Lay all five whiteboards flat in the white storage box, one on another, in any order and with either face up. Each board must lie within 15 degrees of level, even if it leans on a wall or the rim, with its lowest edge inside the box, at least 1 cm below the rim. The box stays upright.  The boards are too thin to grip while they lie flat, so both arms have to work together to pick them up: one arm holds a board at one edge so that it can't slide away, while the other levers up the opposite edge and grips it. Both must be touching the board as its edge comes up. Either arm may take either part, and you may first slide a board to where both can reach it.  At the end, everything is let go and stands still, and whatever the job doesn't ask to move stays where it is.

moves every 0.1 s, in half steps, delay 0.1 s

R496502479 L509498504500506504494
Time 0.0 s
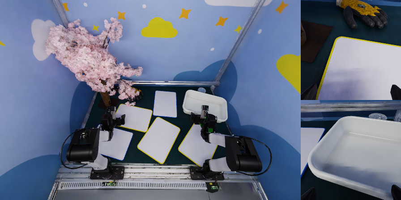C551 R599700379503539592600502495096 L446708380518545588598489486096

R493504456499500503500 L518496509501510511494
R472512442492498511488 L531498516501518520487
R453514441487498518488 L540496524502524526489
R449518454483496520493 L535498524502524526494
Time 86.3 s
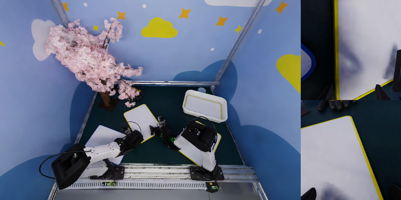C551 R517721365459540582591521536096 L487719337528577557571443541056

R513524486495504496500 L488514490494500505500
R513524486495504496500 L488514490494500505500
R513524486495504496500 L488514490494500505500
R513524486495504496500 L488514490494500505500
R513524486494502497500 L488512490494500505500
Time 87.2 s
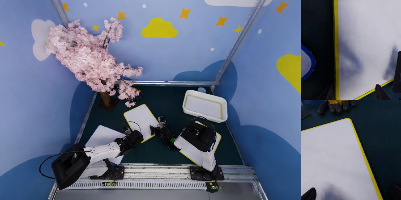C551 R518720365460538583591521534096 L487719337529577557571443541056

R509524491492500493500 L488514490494500505500
R507524492493500495500 L488512490494500505500
R507522492493500495500 L488512490494500505500
R508520494493500495500 L488512490494500505500
R507520492493500495500 L488514490494500505500
R507520492493500495500 L488514490494500505500
R507520492493500495500 L488514490494500505500
R507520492493500495500 L488514490494500505500
R507520492493500495500 L488514490494500505500
R507520492493500495500 L488512490494500505500
R507520492493500495500 L488512490494500505500
R507520492493500495500 L488512490494500505500
R490516485494498497500 L492514493494500505500
R474512480495496498500 L496512497492500506500
R464510474493492499500 L497512495491500505500
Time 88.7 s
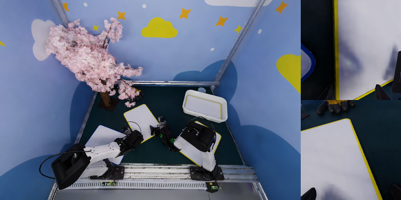C551 R518720364461538584592520533096 L487719337528577557571443541056

R457508473492486502500 L499512494491502505500
R449506472492482506500 L502510490492502502500
R444504471489478510500 L505508488491504500500
R430498465489470517500 L511504490492504497500
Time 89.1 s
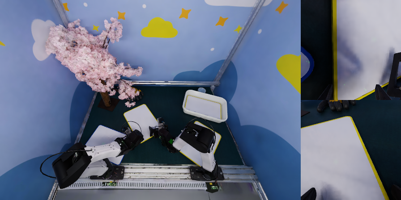C551 R516721363462539584593518533096 L488719338528577557571443542056

R416492456487464523500 L514500493493506495500
R415480459474460520500 L514500493493506495500
R415472459463458515500 L512500494494504497500
R414468457450456508500 L512500494494504497500
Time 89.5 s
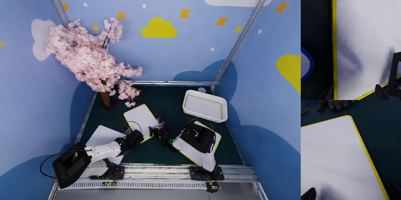C551 R516721363463542583593518533096 L488719338528577557571443542056

R416470451445454502500 L512500494494504497500
R419466450442454501500 L512500494494504497500
R420462447441454504500 L512500494494504497500
R421456444439454509500 L514500493493504495500
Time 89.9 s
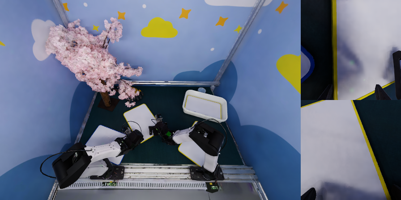C551 R516721363465564569593517532096 L487719338527577557571444542056

R423450443438456512500 L514500493495504494500
R428442445440456520500 L515500494495504494500
R432434448441458526500 L514500493493504495500
R433422454445460538500 L514502493493504495500
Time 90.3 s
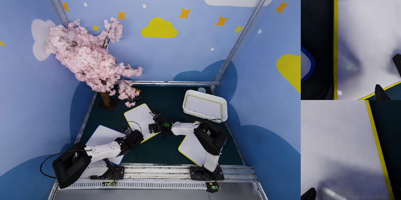C551 R516721360467585542593520532096 L487719338527577557571444542056

R433412463449460545500 L514502493493504495500
R432402474458462554500 L514502493493504495500
R432394482466462561500 L514502493493504495500
R436396490473462566490 L511502492494504497500
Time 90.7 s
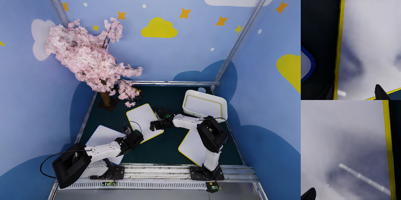C551 R518718356460590518590534527096 L487719338527577557571444542056

R441398499477462568490 L511502492494504497500
R443404507483464572478 L510502493494504497500
R446406513491466573483 L508504494494504497500
R444408514495466577472 L508502494495504498500
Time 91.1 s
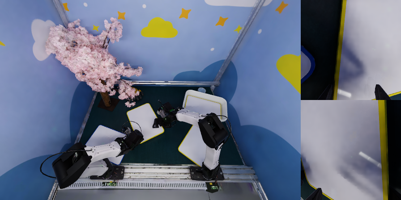C551 R521716356444583497581555519072 L487719338527577557571444542056

R441406517497466581481 L506502495495504498500
R441404517497466585471 L504502495496502500500
R439402514499468589480 L503502496
R448404513502470587470 L495496496497500499500
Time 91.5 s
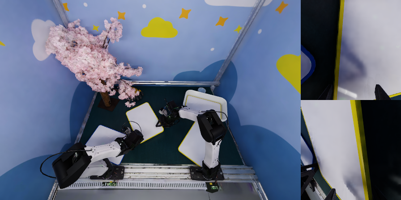C551 R520715356427566483565575512034 L487719338527577557571444542056

R463412524508476579480 L490490494499500498500
R472422533514482570475 L477478487
R484448533516490548483 L472468481
R493466531519496528491 L481466485
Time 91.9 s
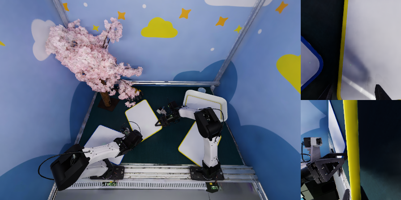C551 R516707356412538473537592511009 L484719337525579557572446544056

R501480529516500514494 L499458494
R500478527519500510494 L509456500502504495500
R500476527521502509494 L517448507505504493500
R500476527521502509494 L525438514508504489500
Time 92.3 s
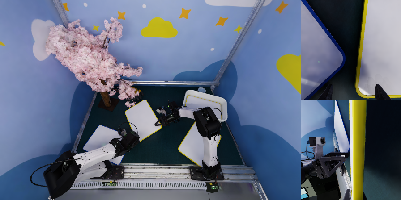C551 R515707356410534472532594510007 L479718333520582553574452546056

R500476527521500509494 L530434518510504486500
R500474525518500509494 L530436518510504486500
R498474522515500508494 L528436519510504486500
R496476518514500506494 L528438519510504486500
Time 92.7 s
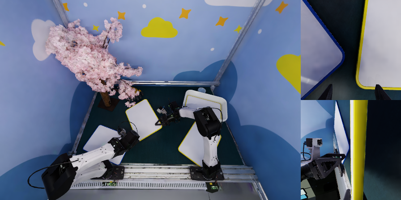C551 R516708358409534474532594511007 L479716332520583553574452546056

R493476513513498507494 L531442520510504486500
R492476511513498507494 L530448518510504486500
R493478508511498508494 L531450520510504486500
R494480505508498507494 L531450520511504483500
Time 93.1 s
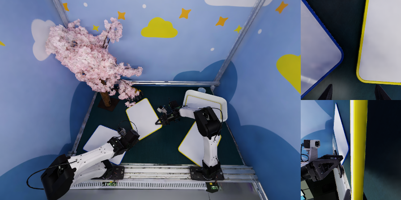C551 R516707359409534475532594513007 L478714332519583552575453547056

R495482503507498505494 L533450521511504483500
R496482500505498506494 L533450521511504483500
R496484500505498506494 L528456519510504486500
R497486499505498504494 L518472513508502489500
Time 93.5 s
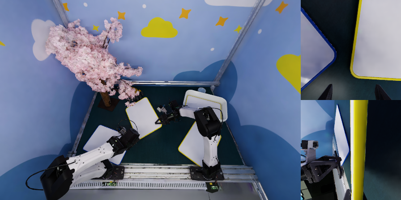C551 R516706360409534476531594516007 L481709334524580555573448544056

R498492496 L510488506503500494500
R498496496 L506496503
R500498496 L504498503
hold
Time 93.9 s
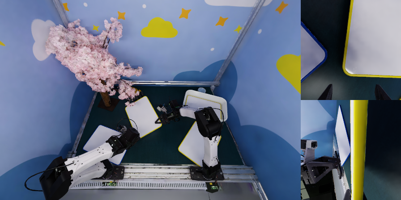C551 R516705360409533476530594518007 L482708335526579556572446543056

hold
hold
hold
hold
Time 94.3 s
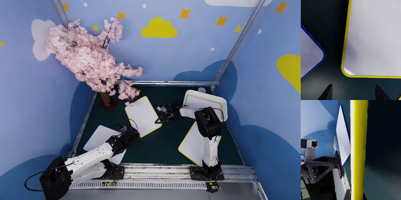C551 R516705360409533476529594518007 L482708335526579556572445543056

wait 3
R508488503497508499494 L502494495500510500500
R517476507497514499494 L505490488500522500500
R533464516498530501494 L524488490501532502500
R546458532498544501494 L543490491501540502500
R554462544497554499494 L562500493500544504500
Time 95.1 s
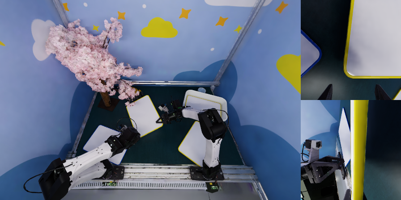C551 R519700359407531482529595514007 L484706335532578554574444537056

R553464558501558497494 L571504494501546502500
R551468564501560497494 L567508494503542501500
R554470564501562497494 L559506496505536497500
R557472565501564497494 L540500499505524497500
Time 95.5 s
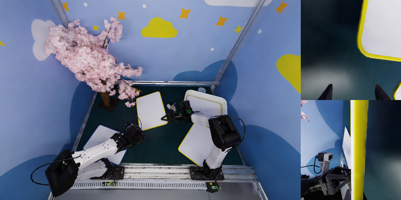C551 R528693363405531506531595504007 L494709334540580545581447523056

R558472569503566496494 L527496500505516497500
R561470570503568496494 L515492499505510497500
R564470570504568498494 L510494497504508498500
R567472569504570498494 L507498496502508499500
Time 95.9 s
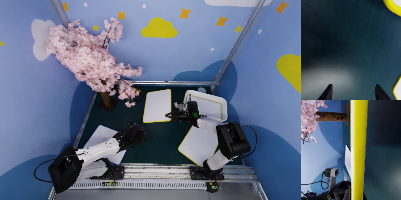C551 R536688367410532530532595494007 L496708334542579544581445520056

R570472569504572498494 L507498496503508501500
R573472570504572498494 L505498497503506501500
R577470570505574497494
R582470570506574499494
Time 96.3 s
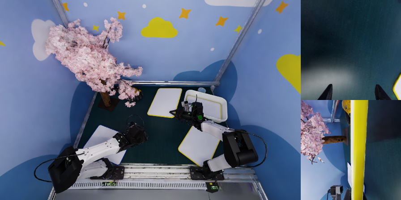C551 R544684373421534552531594484007 L497708334544579544582445517056

R584470569506576499494
R587470567506576499494
R589470566506576499494
R591470563506576499494
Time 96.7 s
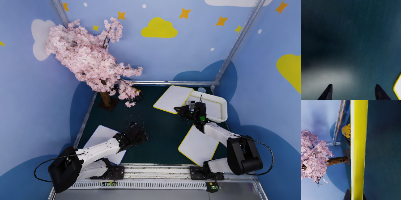C551 R552680379439535571527593477007 L497708334544579544582445516056

R593474562504578500494
R594474559504578500494
R597470560507578501494
R593462557509578500494
